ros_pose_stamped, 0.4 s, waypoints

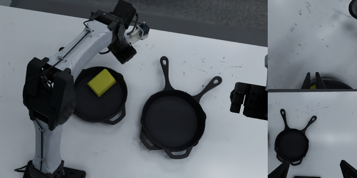R 276 -274 305, 45 2 -89, 1 -100 -2, 95. L 452 80 84, 17 -16 -97, -68 -74 0, 11. Camera 58 -25 811, 35 7 -93, 19 -98 0
right_pose: {position: {x: 0.2765, y: -0.2739, z: 0.3052}, orientation: {x: -0.973, y: -0.003, z: -0.232, w: 0.009}}
right_gripper: {position: 0.0946}
left_pose: {position: {x: 0.4523, y: 0.0798, z: 0.0836}, orientation: {x: 0.925, y: -0.360, z: 0.112, w: 0.045}}
left_gripper: {position: 0.0113}

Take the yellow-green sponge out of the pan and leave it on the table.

left_pose: {position: {x: 0.3826, y: 0.1323, z: 0.0870}, orientation: {x: 0.938, y: -0.336, z: 0.087, w: 0.014}}
left_gripper: {position: 0.0514}
